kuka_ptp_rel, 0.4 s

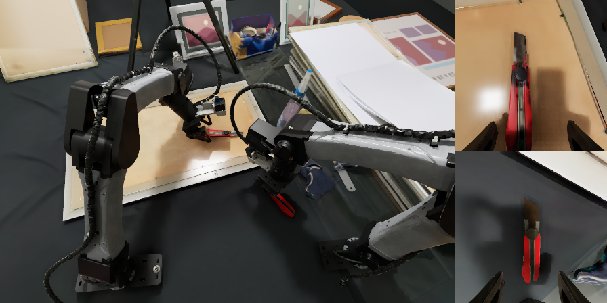R joints 47 99 66 -62 0 9, 190 -107 67, -7 -6 -100, 62 -79 1, 58. L joints -18 132 104 -60 35 72, 398 80 53, -15 -56 -81, -99 6 14, 74. Camera -2 71 635, 48 -8 -88, -7 -100 5

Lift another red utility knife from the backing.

R: GRIP(57.6)
L: PTP_REL {A1 -0.07, A2 0.00, A3 0.47, A4 -0.30, A5 -0.21, A6 -0.01}
L: GRIP(74.2)
